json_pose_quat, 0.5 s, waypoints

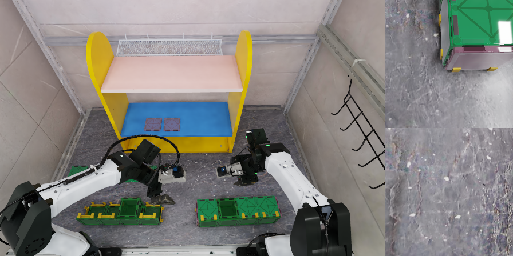R 263 -209 139, 18 38 -91, 95 18 26, 64. L 200 22 148, -8 -65 -76, -100 1 10, 93. Camera -123 -52 888, 64 0 -77, -1 -100 -1
{"right": {"position": [0.263, -0.209, 0.139], "rotation": [0.049, -0.603, -0.768, -0.208], "gripper": 0.064}, "left": {"position": [0.200, 0.022, 0.148], "rotation": [0.279, 0.670, -0.655, 0.210], "gripper": 0.093}}

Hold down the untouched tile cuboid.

{"right": {"position": [0.159, -0.221, 0.147], "rotation": [0.281, -0.635, -0.659, -0.289]}, "left": {"position": [0.159, -0.084, 0.158], "rotation": [0.300, 0.672, -0.628, 0.254]}}
